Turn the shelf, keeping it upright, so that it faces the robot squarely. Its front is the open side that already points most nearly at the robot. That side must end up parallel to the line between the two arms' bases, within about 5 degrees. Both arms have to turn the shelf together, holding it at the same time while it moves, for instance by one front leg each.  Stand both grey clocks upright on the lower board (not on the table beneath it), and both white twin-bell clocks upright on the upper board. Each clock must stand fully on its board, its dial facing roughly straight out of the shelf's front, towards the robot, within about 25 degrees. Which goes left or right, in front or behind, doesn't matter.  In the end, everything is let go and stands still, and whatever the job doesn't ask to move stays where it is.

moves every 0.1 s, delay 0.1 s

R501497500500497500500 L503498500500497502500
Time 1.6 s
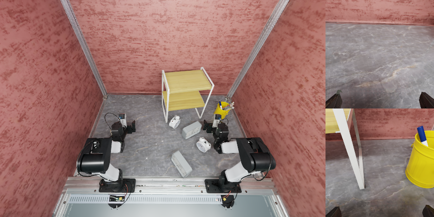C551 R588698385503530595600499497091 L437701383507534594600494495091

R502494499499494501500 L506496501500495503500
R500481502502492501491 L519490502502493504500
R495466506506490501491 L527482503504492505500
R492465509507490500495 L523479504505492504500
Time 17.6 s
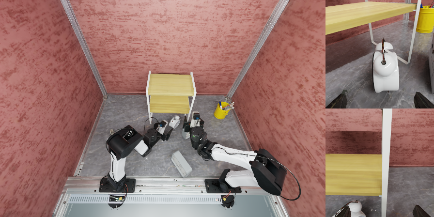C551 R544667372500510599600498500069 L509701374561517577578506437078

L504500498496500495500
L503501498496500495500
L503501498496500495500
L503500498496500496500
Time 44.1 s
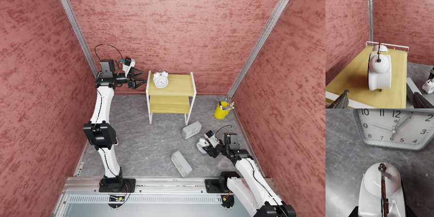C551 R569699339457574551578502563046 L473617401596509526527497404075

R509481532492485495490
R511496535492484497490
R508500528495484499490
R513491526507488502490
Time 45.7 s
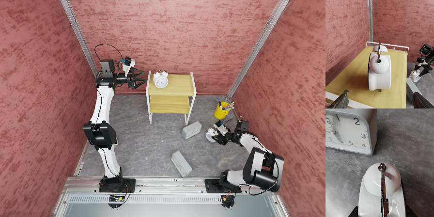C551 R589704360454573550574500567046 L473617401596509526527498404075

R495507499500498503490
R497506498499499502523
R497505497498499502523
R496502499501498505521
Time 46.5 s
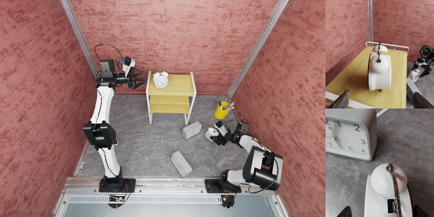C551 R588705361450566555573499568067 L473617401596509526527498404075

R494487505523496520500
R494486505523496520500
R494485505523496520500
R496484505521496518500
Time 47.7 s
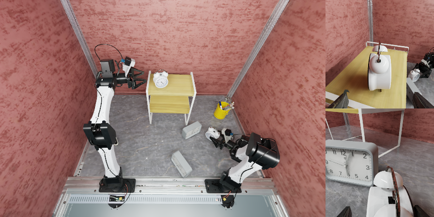C551 R587704361433517572574500568067 L473617401596509526527498404075

R498496498501498502500
R498498498
R498499498
R499499498
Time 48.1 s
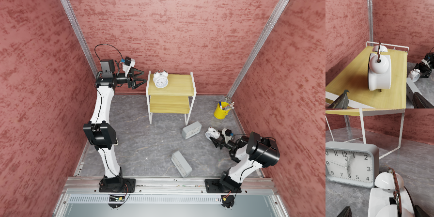C551 R587703361433516572573500568067 L473617401596509526527498404075

R499499498
R499499498
R498499498
R498500498
R499500498
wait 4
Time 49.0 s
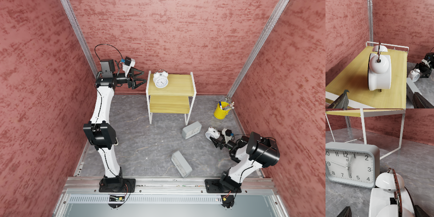C551 R587703360432515572573500569067 L473617401596509526527498404075

R500501501
R502502503
R503503505
R504502507
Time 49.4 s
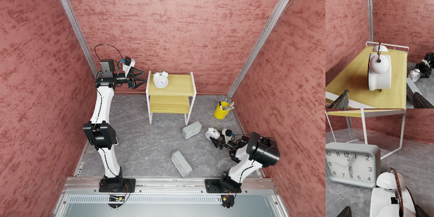C551 R587703360432515571572501569067 L473617401596509526527498404075

R503501506
R502500504
R501500503501500500460
R501500503501500500460
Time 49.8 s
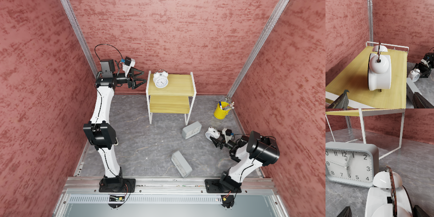C551 R588704361432515571572501569058 L473617401596509526527498404075

R501500502500500500460
R501500502500500500460
R501501502500500500460
R501501502500500500460
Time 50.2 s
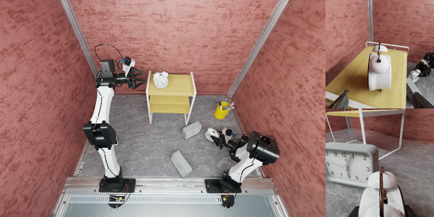C551 R588703361431515571572501569046 L473617401596509526527498404075

R500497501498500501490
R500493500496500502490
R499482500495500503490
R499472500497500502490
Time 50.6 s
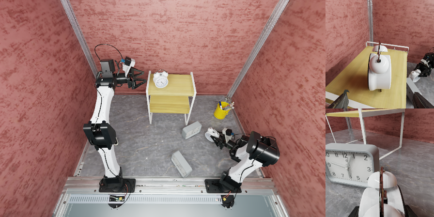C551 R587703361431515571572505569046 L473617401596509526527498404075

R499460504498499501490
R498453507498498502490
R495444515498495502490
R489440519497492503490
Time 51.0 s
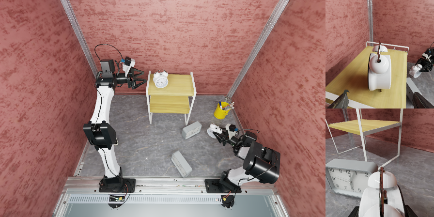C551 R588689362432515571573503569046 L473617401596509526527498404075

R484437522497490504490
R481436521497489504490
R480435520497489504490
R479432519497489503490
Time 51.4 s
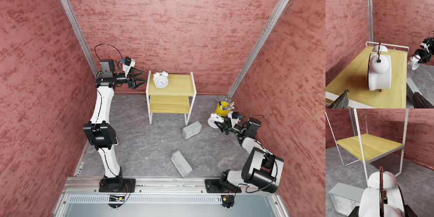C551 R585670371425514565566503575046 L473617401596509526527498404075

R478431519497490503490
R478433519496491503490
R478438520495491503490
R478438521495492503490
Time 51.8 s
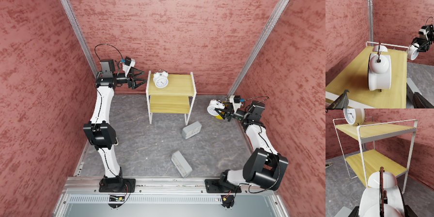C551 R579647379419513557558501582046 L473617401596509526527498404075

R476438521496492502490
R474438520497493502490
R470439521498493502490
R467442521498493501490
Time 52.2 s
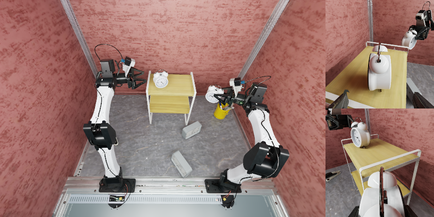C551 R572626387414512549550502587046 L473617401596509526527498404075

R459448524499493501490
R452454525499493501490
R452471522499493501490
R455483520499495501490
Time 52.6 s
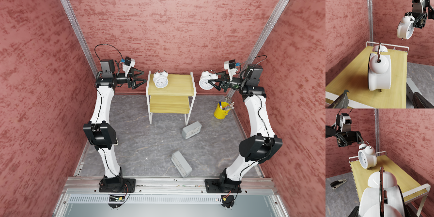C551 R558609395408510539539500592046 L473617401596509526527498404075

R459491518500496501490
R471493514
R471495514503498501490
R469497513504497502490
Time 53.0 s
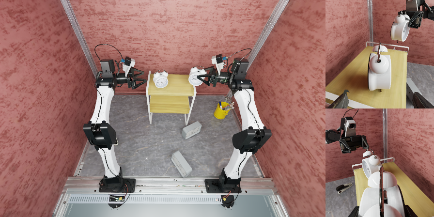C551 R545608400406510531532504595046 L473617401596509526527498404075

R466498514506496502490
R471496512507497502490
R478496510507499501490
R484494508508500501490
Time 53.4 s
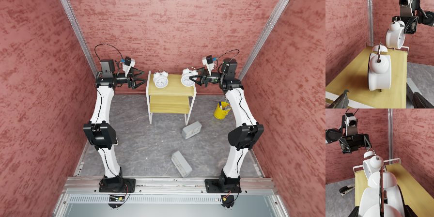C551 R535613403404509525526507596046 L473617401596509526527498404075

R485493506508500501490
R484495506508499501490
R486497506507500501490
R490497506506501501490
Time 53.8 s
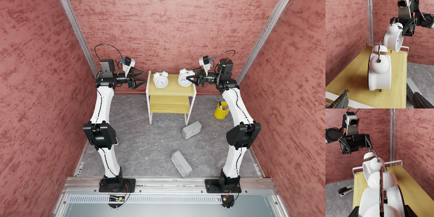C551 R532613404403508523524505597046 L473617401596509526527498404075

R492498505505501501490
R492500505504501501490
R491502505503501500490
R490503505
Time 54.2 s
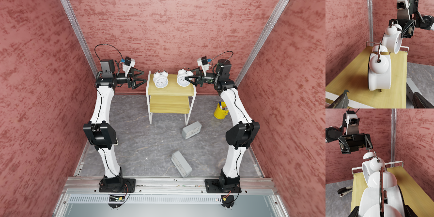C551 R530615405403507522523504597046 L473617401596509526527498404075

R491502505503501500490
R494501505503501500490
R495499505503501500490
R496498505503502500490
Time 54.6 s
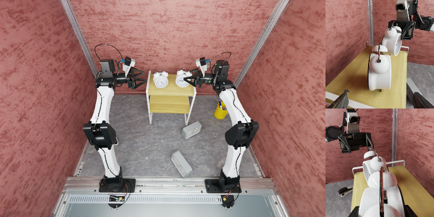C551 R529616405403507521522505597046 L473617401596509526527498404075

R496497504504502500490
R496496504504502501490
R496496503504502501490
R496496503504502500490
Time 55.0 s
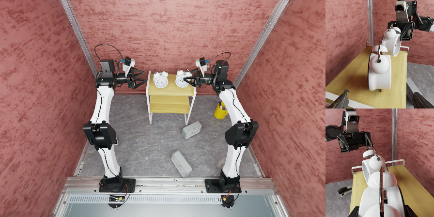C551 R529617405403507521522505597046 L473617401596509526527498404075

R497493502505502500490
R497491501505501500490
R496491501505501500490
R497491501505501500490
R496491501505501500490
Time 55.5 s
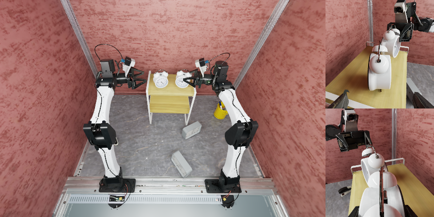C551 R529618406403508521522506597046 L473617401596509526527498404075

R497490501505501500490
R496490501505501500490
R496490501506501500490
R496491501506501500490
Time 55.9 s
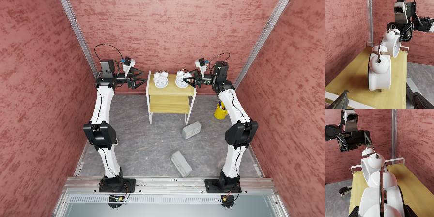C551 R529618406403508521522507597046 L473617401596509526527498404075

R497491502506501500490
R496491501506501500490
R496491501506501500490
R497491501506501500490
R496491501506501500490
R496491501506501500490
R496491502506501500490
R497491501506501500490
R496491501506501500490
R496493501506501501490 L503500497500498501500
R496495502507501501490 L505501494501496502500
R496499501507501501490 L514504483500493503500
R496500500507501501490 L520504472501491504500
R496495498507501501490 L520498472502493503500
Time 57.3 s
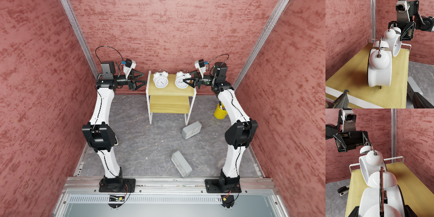C551 R528620407403507521522506597046 L474620399595511530531496405075

R496497497505502501490 L521496473504493503500
R496500498503502500490 L520502475504492502500
R496503498 L522512473501492502500
R496503499 L525515473501492501500
